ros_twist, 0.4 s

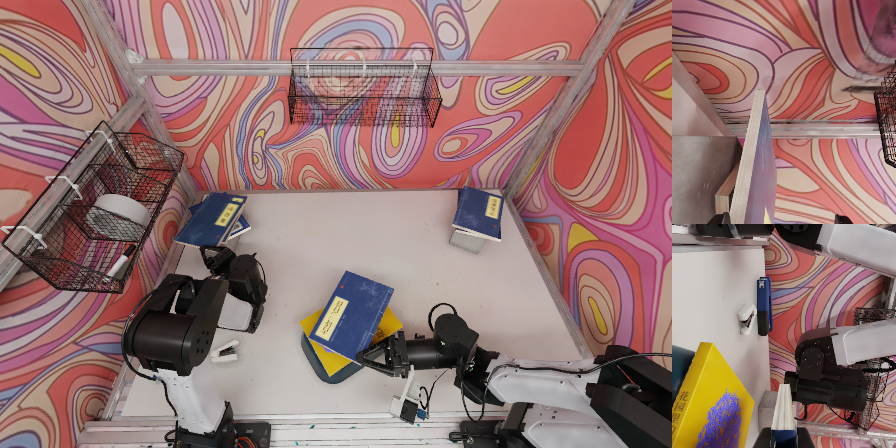R 131 9 143, -1 99 -16, 1 16 99, 10. L 391 393 135, 62 79 -5, 3 4 100, 50. Camera -51 66 798, 64 -1 -77, -1 -100 0

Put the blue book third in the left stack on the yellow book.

right_twist: {linear: {x: 0.001, y: 0.000, z: 0.004}, angular: {x: 0.01, y: 0.00, z: 0.00}}
right_gripper: {position: 0.000}
left_twist: {linear: {x: 0.001, y: 0.003, z: -0.004}, angular: {x: 0.00, y: -0.03, z: 0.02}}
left_gripper: {position: 0.050}
